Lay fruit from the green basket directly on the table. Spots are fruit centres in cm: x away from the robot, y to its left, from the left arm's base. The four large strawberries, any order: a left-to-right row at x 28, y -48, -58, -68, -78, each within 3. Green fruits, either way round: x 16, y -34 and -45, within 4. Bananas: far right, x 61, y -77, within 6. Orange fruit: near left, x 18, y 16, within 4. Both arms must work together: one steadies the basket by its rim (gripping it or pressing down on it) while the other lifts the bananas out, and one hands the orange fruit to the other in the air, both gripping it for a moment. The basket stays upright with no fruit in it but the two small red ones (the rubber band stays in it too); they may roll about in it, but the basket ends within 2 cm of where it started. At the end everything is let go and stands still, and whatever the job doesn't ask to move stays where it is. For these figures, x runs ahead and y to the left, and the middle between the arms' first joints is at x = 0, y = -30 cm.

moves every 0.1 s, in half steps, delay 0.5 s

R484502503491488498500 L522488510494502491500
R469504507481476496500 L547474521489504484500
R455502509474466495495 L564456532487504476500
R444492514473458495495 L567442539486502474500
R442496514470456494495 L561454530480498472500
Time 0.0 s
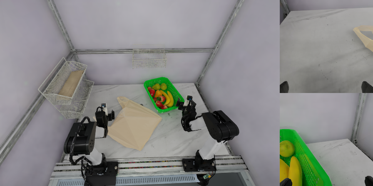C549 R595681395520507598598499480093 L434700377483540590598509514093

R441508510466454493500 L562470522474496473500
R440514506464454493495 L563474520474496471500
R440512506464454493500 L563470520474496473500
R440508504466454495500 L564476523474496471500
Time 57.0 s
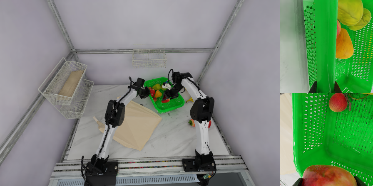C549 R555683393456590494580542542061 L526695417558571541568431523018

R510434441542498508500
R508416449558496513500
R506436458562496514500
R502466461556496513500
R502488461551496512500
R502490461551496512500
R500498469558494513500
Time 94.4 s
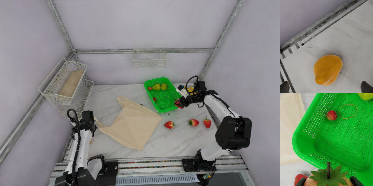C549 R573673380442574536568518571055 L408689323442580516548518586092

R504588442498468488500
R505590456500470490500
R508594468503474487500
R511596475501478487500
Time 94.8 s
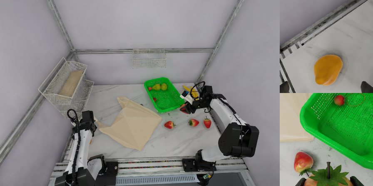C549 R581677367444577530557510582055 L408689323442580516548518586092

R510588478500482488500
R508572482500486490500
R507560482498490492500
R504552481497494495500
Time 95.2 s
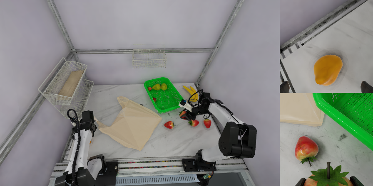C549 R581689361444580522544506590055 L408689323442580516548518586092

R504548479493496495500
R503544477491498496500
R503540475489498498500
R501532473489500498500
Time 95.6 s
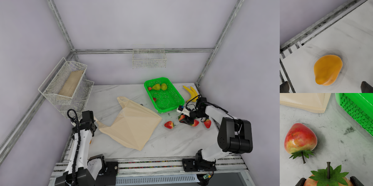C549 R582699360445581520537502593055 L408689323442580516548518586092

R500532471487500499500
R500532471487500499500
R500536471487500499500
R500536469485500499500
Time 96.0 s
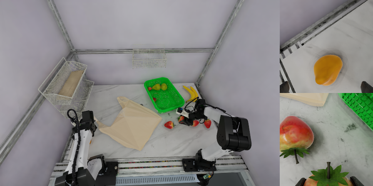C549 R582705361446582521534499594055 L408689323442580516548518586092

R500528469485502499523
R500522469487502499523
R499518467487502499514
R499518467485502499500
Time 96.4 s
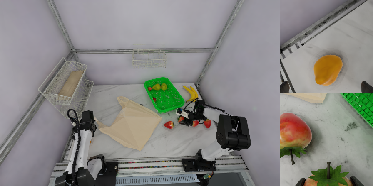C549 R583706361447582521534498594055 L408689323442580516548518586092

R500516469485502499500
R500514469486502501500
R500514469486502501500
R499510476488500500500
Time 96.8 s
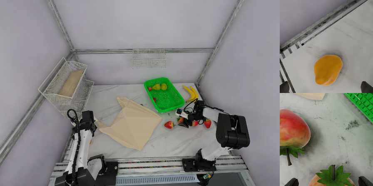C549 R583708361447582521533497594076 L408689323442580516548518586092

R499506484492500500500
R500502492
hold
hold
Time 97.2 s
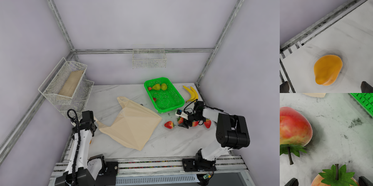C549 R583710359447583519533500594077 L408689323442580516548518586092

hold
hold
hold
R504482501
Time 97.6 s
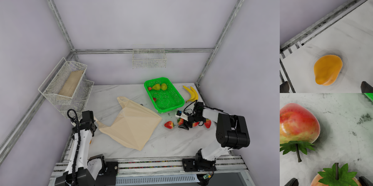C549 R583710357447583516534503594077 L408689323442580516548518586092

R510464500
R514426509506502499500
R515392523511502496500
R503366544520506490500
R493362555521508485500
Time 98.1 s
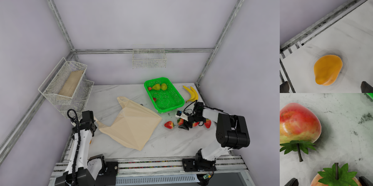C549 R583710357447583516534503594077 L408689323442580516548518586092

R482378563519512484500
R476392570519514482500
R477426576517516484500
R480452582515516485500
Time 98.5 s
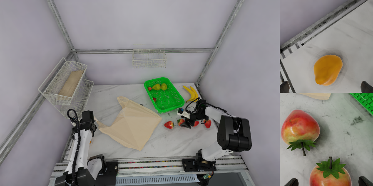C549 R585698360449584520535500594077 L408689323442580516548518586092

R481478588514516487500
R480486598518516486500
R479480604524516487500
R476472611528514488500
